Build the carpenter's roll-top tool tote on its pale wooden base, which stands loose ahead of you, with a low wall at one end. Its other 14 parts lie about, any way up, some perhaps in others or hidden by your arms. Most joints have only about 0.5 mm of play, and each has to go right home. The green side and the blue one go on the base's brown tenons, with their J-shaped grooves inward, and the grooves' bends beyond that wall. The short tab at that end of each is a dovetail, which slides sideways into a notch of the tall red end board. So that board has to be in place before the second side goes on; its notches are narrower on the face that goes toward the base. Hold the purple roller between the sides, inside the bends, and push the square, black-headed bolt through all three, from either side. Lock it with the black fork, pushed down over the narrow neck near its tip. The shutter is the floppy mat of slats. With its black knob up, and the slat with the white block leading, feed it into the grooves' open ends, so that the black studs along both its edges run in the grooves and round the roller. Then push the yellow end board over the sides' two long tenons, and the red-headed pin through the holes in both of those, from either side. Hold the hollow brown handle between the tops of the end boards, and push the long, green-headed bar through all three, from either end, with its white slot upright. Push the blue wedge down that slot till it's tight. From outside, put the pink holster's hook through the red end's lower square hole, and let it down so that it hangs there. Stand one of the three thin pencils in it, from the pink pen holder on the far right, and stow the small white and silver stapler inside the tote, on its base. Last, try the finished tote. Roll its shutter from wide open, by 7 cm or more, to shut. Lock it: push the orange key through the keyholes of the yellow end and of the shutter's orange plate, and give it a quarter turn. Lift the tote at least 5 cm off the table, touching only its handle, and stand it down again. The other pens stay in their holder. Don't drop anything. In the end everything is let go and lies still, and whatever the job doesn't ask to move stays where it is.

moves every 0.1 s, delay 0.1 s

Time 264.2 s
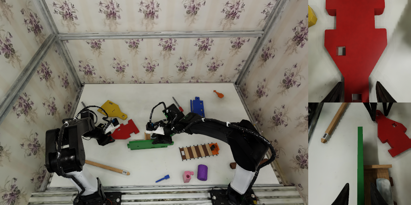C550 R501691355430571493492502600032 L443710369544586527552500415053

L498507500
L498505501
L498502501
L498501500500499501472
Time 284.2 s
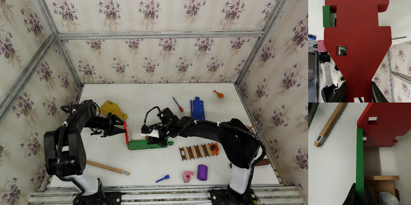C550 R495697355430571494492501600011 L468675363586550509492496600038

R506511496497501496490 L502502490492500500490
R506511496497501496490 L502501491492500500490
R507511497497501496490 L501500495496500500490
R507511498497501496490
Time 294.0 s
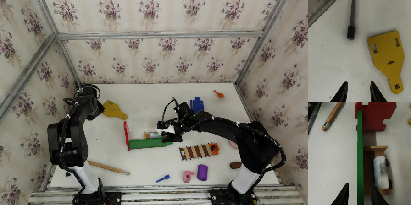C550 R513691357430571494492501600033 L417691396477588542574488566036

L463509528510503521500
L465508526510503520500
L468507523508502518500
L471507520507500515500
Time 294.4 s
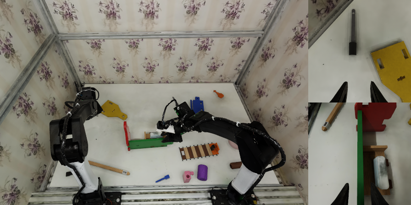C550 R513691357430571494492501600033 L411695402469582548579494561036

L475506516506499513500
L478506513506498511500
L480507510505498510500
L480507510504498510500
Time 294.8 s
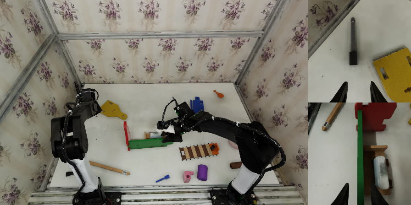C550 R513691357430571494492501600033 L408697405467579551580495559036

L481507509504498509500
L481508509504497509500
L482505507503497508500
L483503505503497508500
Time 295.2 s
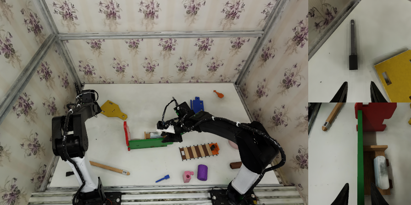C550 R513691357430571494492501600033 L407699407466578553581496558036

L484501504503497507500
L485500504503496507500
L485501503503496507500
L486501502502496507500
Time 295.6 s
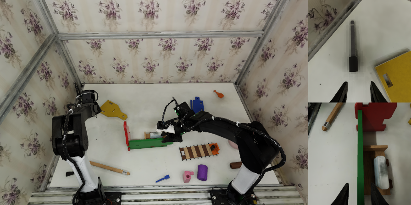C550 R513691357430571494492501600033 L406699407464577553581497558036

L488501502502497506500
L491500502502498504500
L494498503502499502500
L498498502
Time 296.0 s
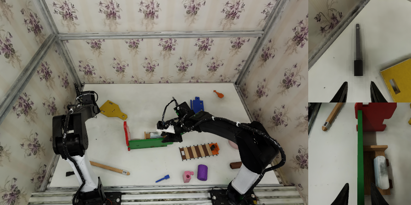C550 R513691357430571494492501600033 L403700407460575553580500560036

hold
hold
hold
L502501500
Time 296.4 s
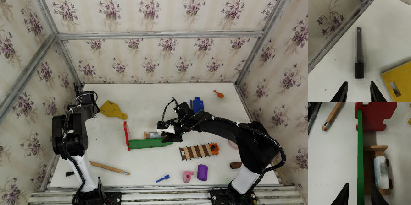C550 R513691357430571494492501600033 L403699408459574554579500561036

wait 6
L499509503500500500500
L496517507501500501500
L494522510
L493521511
L492515511503500501500
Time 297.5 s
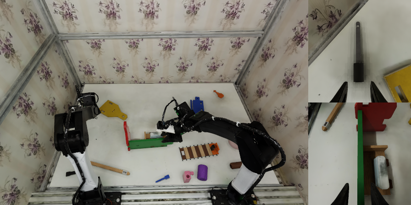C550 R513691357430571494492501600033 L402707409459575552580502561036

L491511512504500501500
L491507512504500501500
L492505512504500501500
L494499511505500501500
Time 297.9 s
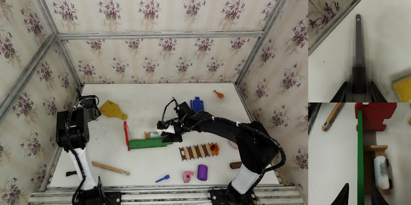C550 R513691357430571494492501600033 L401712411459575552579501561036

L495499508
L497499505
L497499504
L497499503
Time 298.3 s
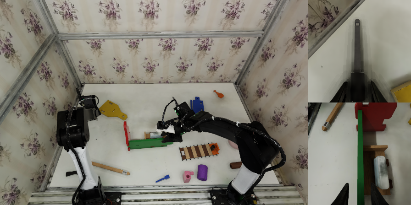C550 R513691357430571494492501600033 L400712412458573554579500561036

L497499503
L498499503
L498499502
L499499501500500500473
